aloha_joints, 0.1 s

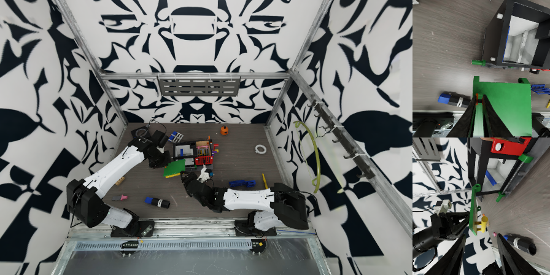R joints 73 79 41 12 31 106, 198 52 184, 71 59 -38, -32 -22 -92, 52. L joints -28 85 76 -67 1 -39, 272 156 179, 22 -13 -97, 17 -97 17, 14. Camera -129 -46 891, 63 -2 -77, -1 -100 1
[-0.485, 1.488, 1.334, -1.167, 0.010, -0.683, 0.15, 1.273, 1.378, 0.709, 0.218, 0.532, 1.851, 0.57]

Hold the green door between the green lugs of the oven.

[-0.485, 1.488, 1.334, -1.167, 0.010, -0.683, 0.00, 1.255, 1.426, 0.719, 0.295, 0.519, 1.832, 0.57]
